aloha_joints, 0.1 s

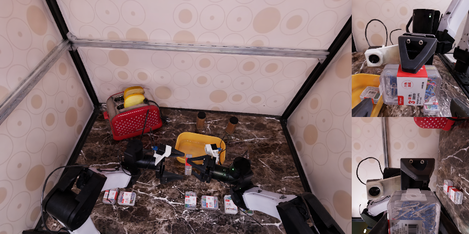R joints 27 94 33 61 -51 90, 290 -14 195, 22 98 0, -1 0 -100, 48. L joints -22 100 39 56 70 2, 286 24 187, -1 -100 -2, -100 1 4, 93. Camera -44 24 859, 65 4 -76, 8 -100 2
[-0.389, 1.744, 0.681, 0.985, 1.214, 0.034, 0.99, 0.466, 1.643, 0.576, 1.056, -0.898, 1.567, 0.52]

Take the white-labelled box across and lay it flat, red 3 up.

[-0.439, 1.753, 0.721, 0.961, 1.145, 0.045, 1.00, 0.466, 1.643, 0.576, 1.056, -0.898, 1.567, 0.04]
